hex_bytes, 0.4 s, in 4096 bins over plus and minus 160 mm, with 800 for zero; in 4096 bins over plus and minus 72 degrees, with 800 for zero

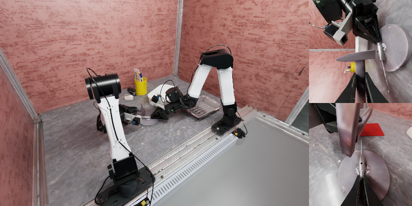R -10 537 670, -85 52 1, 1 0 100, 11. L -111 478 655, 66 16 73, -5 98 -17, 22. Camera 561, 0 55 84, 100 0 0

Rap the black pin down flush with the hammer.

8328007DA7F87FB7FDFFF8869725D566958961DFFF
